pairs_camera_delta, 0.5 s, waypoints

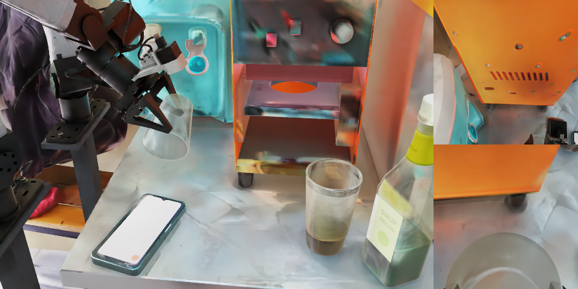R -82 -50 848, 75 64 15, -27 50 -82, 66. L -137 -365 780, 86 49 14, -16 52 -84, 92. Camera 499, -2 -86 -51

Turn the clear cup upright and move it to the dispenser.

R: position x=-16 y=+12 z=-14 rotation rx=+7.8 ry=+8.8 rz=+25.3 grip=-2 | L: position x=+0 y=+0 z=+0
